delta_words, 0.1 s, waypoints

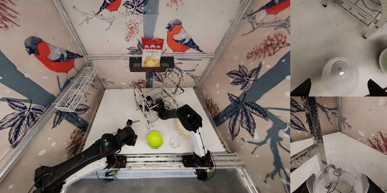R -31 686 493, -86 12 50, 50 2 86, 71. L -117 665 201, 18 83 53, 94 0 -33, 90. Camera 797, -1 77 64, 100 1 0

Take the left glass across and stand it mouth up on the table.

R right 2 up 23 near 3 tipaway 1 tipleft 2 close 41 L right 0 cw 1 open 1
